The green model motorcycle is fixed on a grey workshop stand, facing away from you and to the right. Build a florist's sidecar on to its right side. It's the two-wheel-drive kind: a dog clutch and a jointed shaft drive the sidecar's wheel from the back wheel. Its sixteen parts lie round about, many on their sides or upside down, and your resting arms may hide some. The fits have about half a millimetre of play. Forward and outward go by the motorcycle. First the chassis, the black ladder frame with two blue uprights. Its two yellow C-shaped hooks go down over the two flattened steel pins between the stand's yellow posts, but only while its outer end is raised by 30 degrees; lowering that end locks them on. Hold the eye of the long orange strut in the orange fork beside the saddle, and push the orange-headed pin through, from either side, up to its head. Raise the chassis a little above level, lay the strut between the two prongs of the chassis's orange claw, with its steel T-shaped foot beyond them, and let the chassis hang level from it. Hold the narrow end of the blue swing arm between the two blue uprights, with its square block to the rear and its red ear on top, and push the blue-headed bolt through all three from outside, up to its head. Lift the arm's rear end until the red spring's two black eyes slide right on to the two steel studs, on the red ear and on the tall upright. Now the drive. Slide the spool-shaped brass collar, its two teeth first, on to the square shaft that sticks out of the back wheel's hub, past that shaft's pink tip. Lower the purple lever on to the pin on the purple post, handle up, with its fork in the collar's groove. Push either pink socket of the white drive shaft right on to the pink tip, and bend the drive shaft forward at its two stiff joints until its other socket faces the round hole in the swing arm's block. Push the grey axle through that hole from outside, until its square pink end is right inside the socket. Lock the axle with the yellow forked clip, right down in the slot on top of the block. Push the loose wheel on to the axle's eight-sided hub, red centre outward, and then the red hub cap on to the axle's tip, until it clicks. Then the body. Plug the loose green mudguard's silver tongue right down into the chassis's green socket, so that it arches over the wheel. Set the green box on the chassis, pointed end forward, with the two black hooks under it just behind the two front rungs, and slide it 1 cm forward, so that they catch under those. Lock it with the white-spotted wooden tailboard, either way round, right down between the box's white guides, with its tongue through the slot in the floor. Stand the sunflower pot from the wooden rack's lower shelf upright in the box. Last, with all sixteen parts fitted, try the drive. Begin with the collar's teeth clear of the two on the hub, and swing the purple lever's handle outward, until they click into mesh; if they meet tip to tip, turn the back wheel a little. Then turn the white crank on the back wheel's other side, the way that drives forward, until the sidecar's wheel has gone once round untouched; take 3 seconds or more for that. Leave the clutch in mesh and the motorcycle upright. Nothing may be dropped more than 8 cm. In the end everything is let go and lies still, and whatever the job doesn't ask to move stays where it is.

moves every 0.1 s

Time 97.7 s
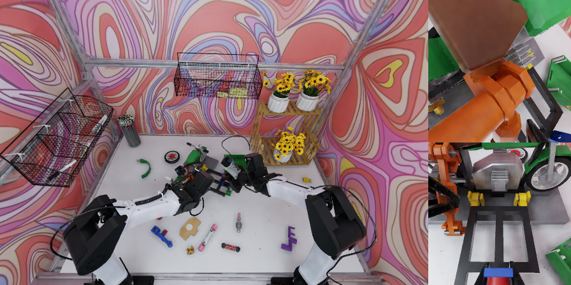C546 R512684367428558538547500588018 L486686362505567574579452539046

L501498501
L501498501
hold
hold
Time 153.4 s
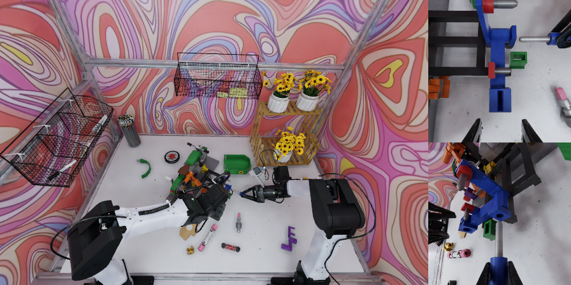C546 R533695353407535509533572561015 L507688340529579553588501452037

hold
hold
hold
hold
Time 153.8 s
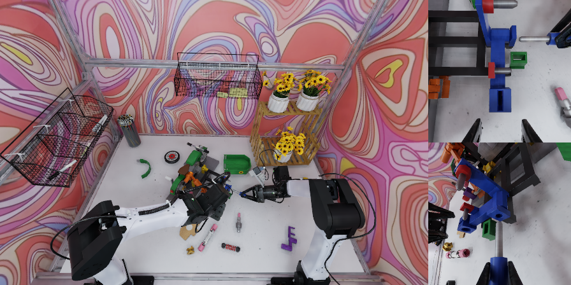C546 R533695353407535510533572561015 L507688340529579553588501452037

R499497502
R498497503501501501490
R498497502
R499499501
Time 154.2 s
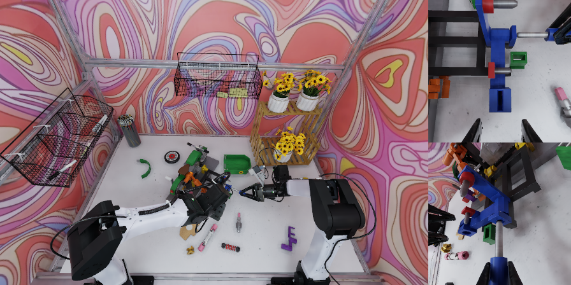C546 R533693355407534511533570564015 L507688340529579553588501452037

hold
R500503497497501500490
R500503497496501500490
R500503497496501500490
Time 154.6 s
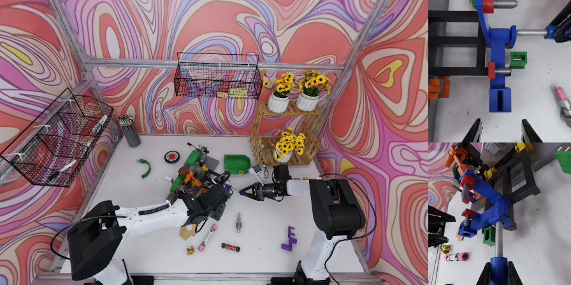C546 R533693355407534511533570564015 L507688340529579553588501452037

R500503496497501500490
R500503497
R500503497
hold
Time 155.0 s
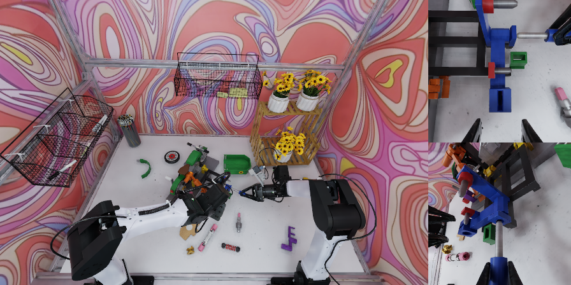C546 R533694354407534511534571562015 L507688340529579553588501452037

hold
hold
R500500500
R499499501
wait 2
R499499502
R499499502
R498499502
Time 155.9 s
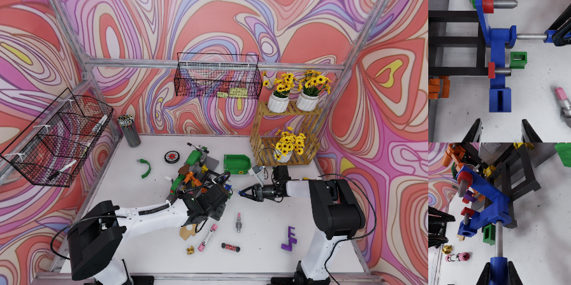C546 R532694354407535511534571561015 L507688340529579553588501452037

R498499502
R498499502
R499500503
R498500503
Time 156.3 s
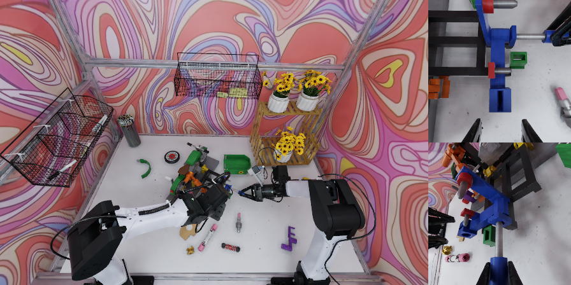C546 R532694354407535511534571561015 L507688340529579553588501452037

R498500503
R497500503
R497500502
R497500502
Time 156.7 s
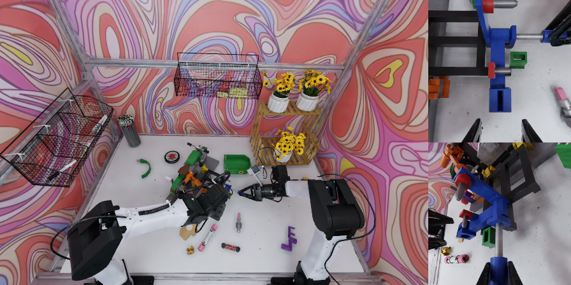C546 R531694355407535511535571561015 L507688340529579553588501452037

R498500501
hold
hold
hold
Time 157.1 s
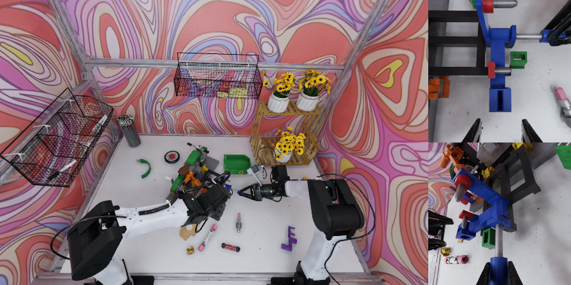C546 R531694355407535511535571561015 L507688340529579553588501452037

R497500503
R494500505
R493500506
R494500506
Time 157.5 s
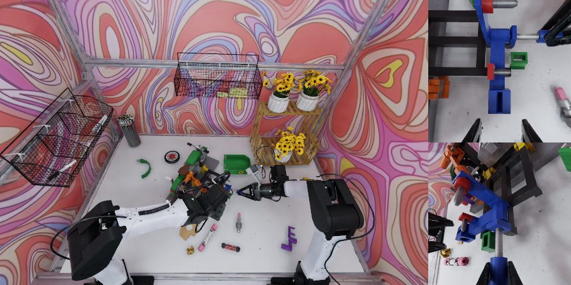C546 R530694355407535511534571562015 L507688340529579553588501452037

R494501507
R492502507
R492502507
R494501506
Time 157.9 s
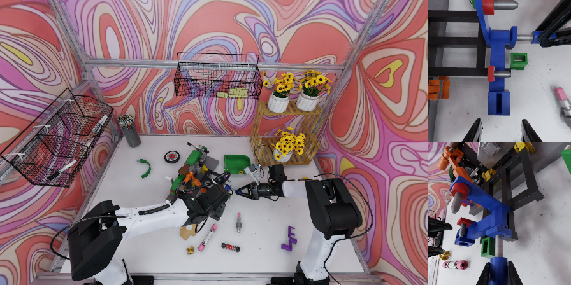C546 R528694356407535511535571562015 L507688340529579553588501452037

R496501505
R498501504
R498501504
R498502504
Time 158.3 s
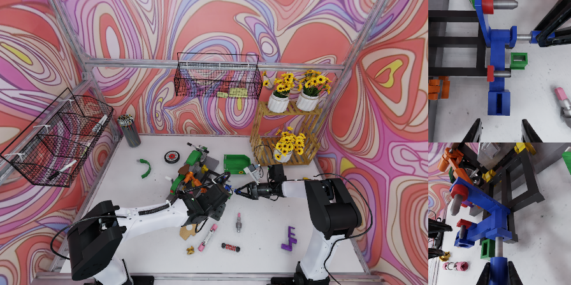C546 R528694356407535512534571562015 L507688340529579553588501452037

R498502504
R499501503
hold
hold
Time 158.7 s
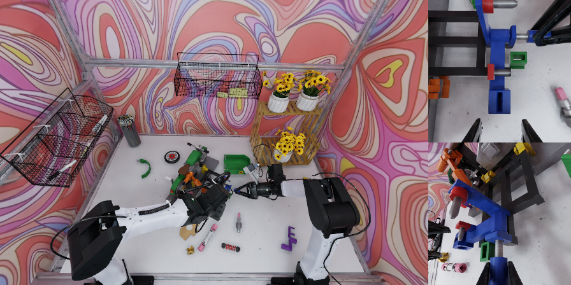C546 R527694357407535511534571562015 L507688340529579553588501452037

R497500503
R495499505
R493499506501501500490
R495499505
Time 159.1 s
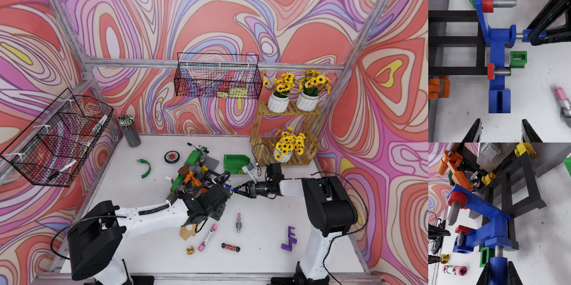C546 R526694358407534511533571562015 L507688340529579553588501452037

R494499505
R493500504501500500490
R492500504
R494500504
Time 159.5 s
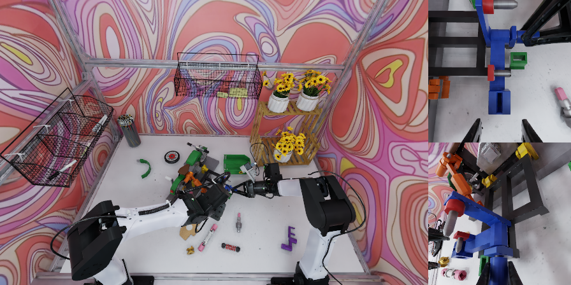C546 R524694359407534510533571562015 L507688340529579553588501452037

R497499503
R499499502
R499499502
R499499502
R499499502
R499499502
R499499502
R499499501
R499499501
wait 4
R500500500
R500500500500500500515
